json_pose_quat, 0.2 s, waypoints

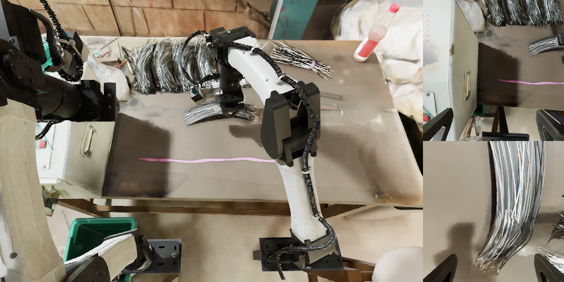R 434 -32 76, -1 0 -100, 98 18 -1, 86. L 268 259 315, 46 1 -89, 1 -100 -1, 94. Camera -4 25 715, 43 -1 -90, -1 -100 0
{"right": {"position": [0.434, -0.032, 0.076], "rotation": [0.001, -0.641, -0.768, 0.003], "gripper": 0.086}, "left": {"position": [0.268, 0.259, 0.315], "rotation": [0.007, -0.972, -0.002, -0.234], "gripper": 0.094}}

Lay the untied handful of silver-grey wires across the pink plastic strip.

{"right": {"position": [0.453, -0.006, 0.058], "rotation": [-0.014, -0.664, -0.747, -0.028], "gripper": 0.085}}
